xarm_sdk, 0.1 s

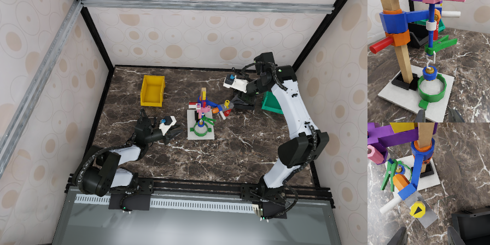R 354 -142 267, 20 51 -84, 97 -23 9, 42. L 252 94 140, 43 -87 -23, -90 -44 1, 26. Camera -156 48 978, 46 3 -89, 5 -100 0
right.set_servo_cartesian([353.7, -141.8, 267.1, 173.6, -32.5, 80.3])
right.set_gripper_position(380)
left.set_servo_cartesian([252.3, 93.8, 140.1, 176.9, -76.7, -60.6])
left.set_gripper_position(233)

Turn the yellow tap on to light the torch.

right.set_servo_cartesian([343.3, -140.5, 259.7, 177.8, -32.1, 78.4])
right.set_gripper_position(382)
left.set_servo_cartesian([253.0, 94.8, 143.2, 180.0, -77.1, -63.0])
left.set_gripper_position(240)
